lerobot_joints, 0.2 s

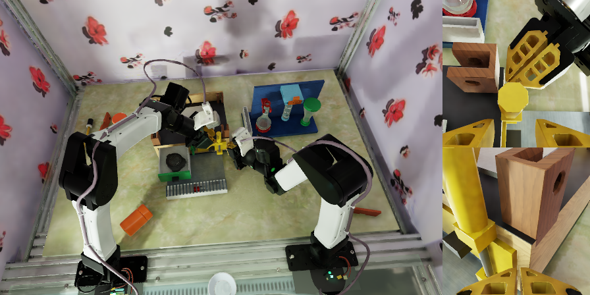R joints 29 106 30 57 -11 -5, 365 -68 62, 72 62 -33, 65 -76 1, 0. L joints -29 115 89 -37 41 48, 365 -8 116, -1 -74 -68, -100 -6 7, 27. Camera -117 -19 841, 52 -2 -85, -7 -100 -2
{"right_j1.pos": 28.9, "right_j2.pos": 106.0, "right_j3.pos": 29.7, "right_j4.pos": 57.0, "right_j5.pos": -11.2, "right_j6.pos": -5.2, "right_grip.pos": 0, "left_j1.pos": -28.6, "left_j2.pos": 115.1, "left_j3.pos": 88.8, "left_j4.pos": -37.0, "left_j5.pos": 41.1, "left_j6.pos": 47.6, "left_grip.pos": 29}

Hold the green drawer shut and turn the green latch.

{"right_j1.pos": 35.4, "right_j2.pos": 96.5, "right_j3.pos": 25.9, "right_j4.pos": 45.2, "right_j5.pos": 0.3, "right_j6.pos": 0.2, "right_grip.pos": 0, "left_j1.pos": -26.7, "left_j2.pos": 106.7, "left_j3.pos": 92.5, "left_j4.pos": -45.0, "left_j5.pos": 41.1, "left_j6.pos": 46.6, "left_grip.pos": 30}
